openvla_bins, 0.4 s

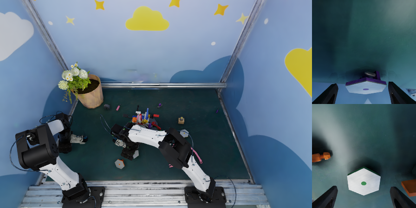R -135 278 866, -3 63 78, 38 -71 59, 78. L -548 257 905, -36 65 68, 27 76 -59, 78. Camera 889, 0 -63 -77

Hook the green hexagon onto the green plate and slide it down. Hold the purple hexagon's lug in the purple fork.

128 129 128 128 127 128 211 128 128 128 128 128 128 212
